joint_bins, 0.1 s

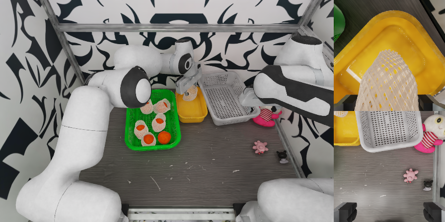R joints 0 -39 1 -158 0 118 45, 325 -304 322, -2 -1 -100, 1 -100 1, 78. L joints -12 56 -23 -72 3 120 -33, 628 -81 120, -20 -22 -95, 76 -64 -2, 64. Camera -103 67 858, 62 -1 -79, -1 -100 1

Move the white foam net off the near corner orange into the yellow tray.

128 128 128 128 128 128 128 255 127 129 129 128 128 129 128 147
